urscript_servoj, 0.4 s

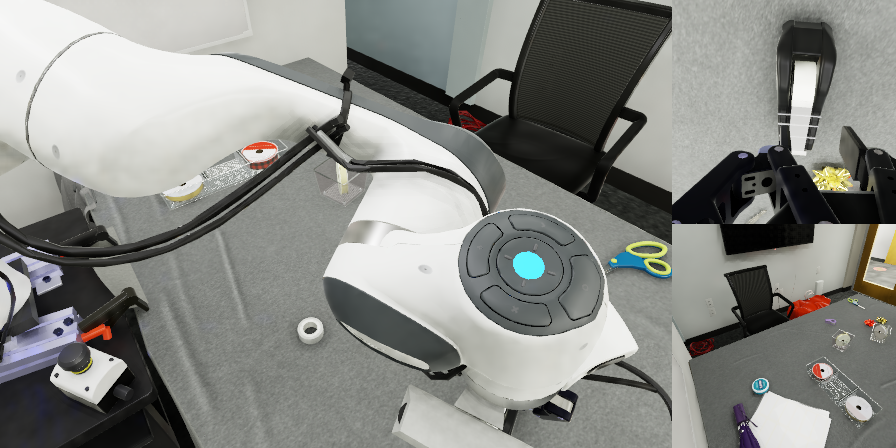R joints -53 63 -3 -51 25 120 -88, 528 -635 142, 33 6 -94, -33 94 -6, 41. Camera 261 -722 632, 40 62 -68, 81 -58 -5
servoj([-0.9324, 1.1070, -0.0512, -0.8821, 0.4308, 2.1021, -1.5322])
rq_move(135)

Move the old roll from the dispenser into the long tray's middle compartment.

servoj([-0.9406, 1.1234, -0.0413, -0.8726, 0.4332, 2.1237, -1.5339])
rq_move(132)
